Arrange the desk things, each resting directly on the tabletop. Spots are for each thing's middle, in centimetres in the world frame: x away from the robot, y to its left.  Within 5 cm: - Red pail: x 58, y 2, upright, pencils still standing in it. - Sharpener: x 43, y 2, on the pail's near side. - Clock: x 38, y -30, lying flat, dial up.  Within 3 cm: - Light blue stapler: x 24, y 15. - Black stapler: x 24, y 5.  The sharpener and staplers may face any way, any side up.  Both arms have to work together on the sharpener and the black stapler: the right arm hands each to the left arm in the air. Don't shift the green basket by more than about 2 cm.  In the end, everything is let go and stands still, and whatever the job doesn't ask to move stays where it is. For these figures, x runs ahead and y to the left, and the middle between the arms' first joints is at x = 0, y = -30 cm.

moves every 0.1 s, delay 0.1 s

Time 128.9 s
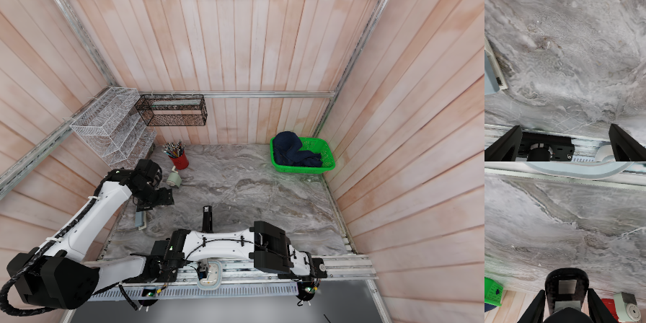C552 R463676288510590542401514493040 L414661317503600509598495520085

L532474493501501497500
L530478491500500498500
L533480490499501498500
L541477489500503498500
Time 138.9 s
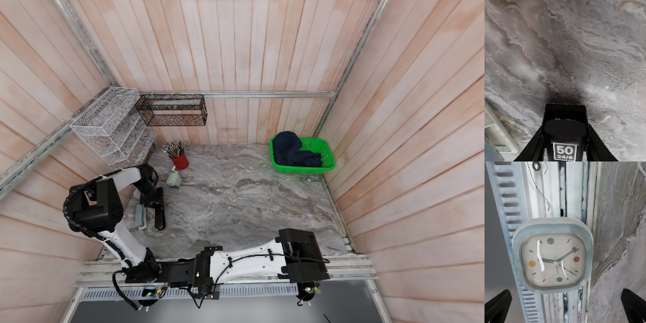C552 R470683259492599506500494600106 L390696330506599485593500537036

R494496488494499506500 L501508495
R494496488494499506500 L501508495
R494496488494499506500 L500508495
R494496488494499505500 L501508494
R494496488494499505500 L501508495
R494496488494499505500 L500508495
R494496488494499505500 L500508495
R494496488494499505500 L501508495
R495496490495499505500 L501508495
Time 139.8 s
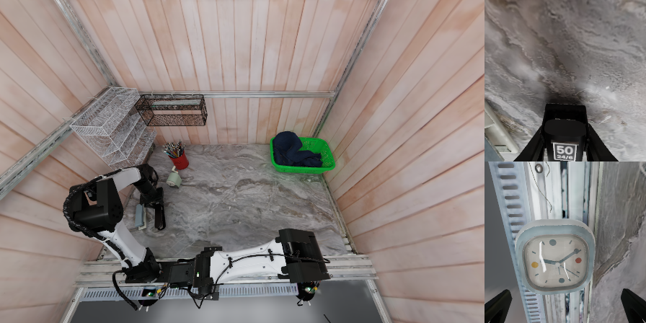C552 R470682259491599504501496600106 L390696330506599485593500537036

R497497493497499504500 L501508495
R498499496 L500508495
R499500498 L500508495
L501507495
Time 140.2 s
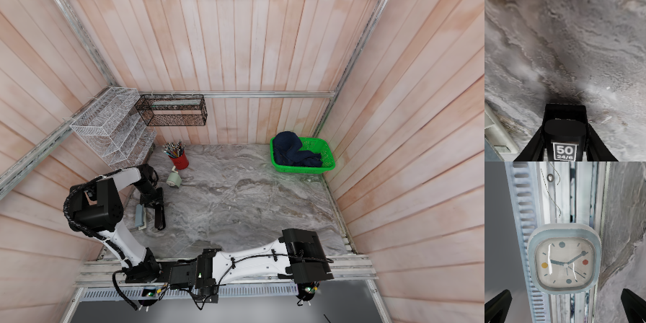C552 R469681257487599501500499600106 L390696330506599484593500537036

L501506496
L501506496
L501506496
L501506496
L501505496
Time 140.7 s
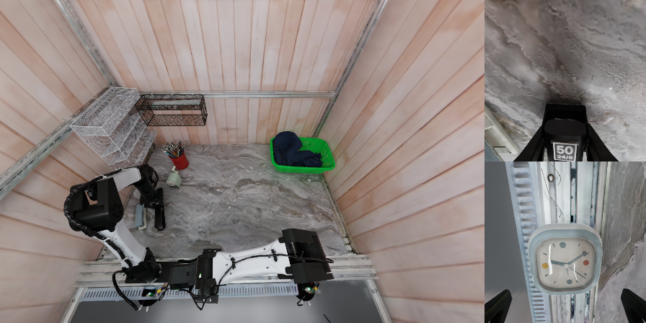C552 R469682257487599501500499600106 L390697330507598484593500537036

L501505496
L501505497
L501505497
L501505497
L501505497
L501505497
L501504497
L500504497
L500504497
L500504497
L500504497
R498511501500499500500 L500500497499500499539
R497521501500498500500 L500496497499500499539
